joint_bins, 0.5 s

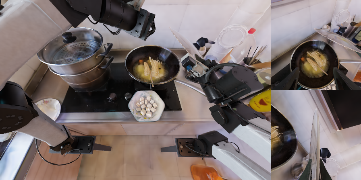R joints 16 43 24 22 9 -59, 311 -246 293, 99 13 5, 3 -52 86, 14. L joints -46 101 119 -50 -4 -2, 349 -33 394, 64 -57 -52, -66 -75 0, 67. Camera -25 -9 569, 53 2 -85, 2 -100 -1

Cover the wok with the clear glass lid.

166 162 121 171 145 77 0 128 128 128 128 128 128 188
